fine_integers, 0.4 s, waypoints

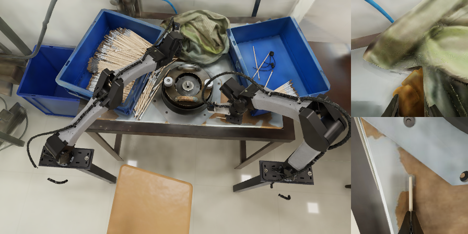R 215 -214 5, 2 11 -99, 99 -13 0, 3. L 594 48 15, 85 -12 -51, -20 -97 -11, 34. Camera -173 1 992, 36 1 -93, 7 -100 1
21531,-21387,463,-23091,-20165,-1390,320,59356,4797,1483,27006,-3635,15553,3374

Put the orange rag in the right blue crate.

21837,-22970,6463,-23272,-20095,-1176,0,58358,4731,4983,27051,-3629,15496,0
